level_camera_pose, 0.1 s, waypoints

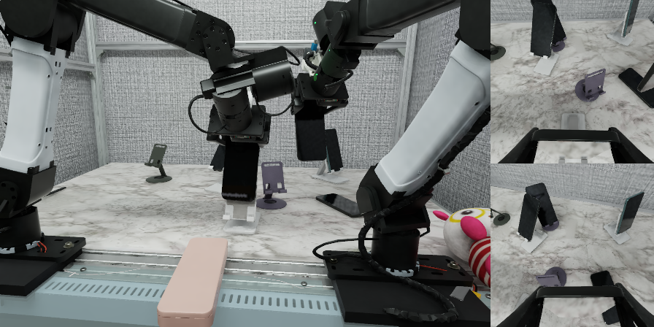R 150 32 722, -15 61 78, 98 1 19, 73. L -5 94 629, 12 59 80, 99 2 -17, 73. Camera 276, 0 22 98, 100 0 0
R537508431485561578598501519073 L499523407512559580599502483073

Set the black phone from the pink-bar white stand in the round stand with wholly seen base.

R538508431485561578598500520063 L499528407517561578598498480062
